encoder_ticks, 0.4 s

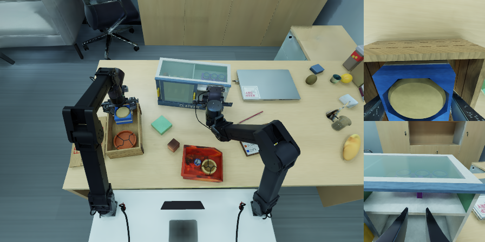R joints 31 106 54 45 37 5, 480 -129 161, 99 -10 -14, -10 -99 0, 24. L joints -2 119 105 -74 -2 -10, 412 293 78, -1 1 -100, 14 -99 -1, 75. Camera -113 30 866, 52 -2 -85, 0 -100 2
2403,3257,2660,2557,2474,2106,24,2021,3407,3245,1212,2031,1931,75

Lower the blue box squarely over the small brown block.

2440,3018,2481,2452,2386,2375,65,1956,3363,3333,1076,2028,2128,63
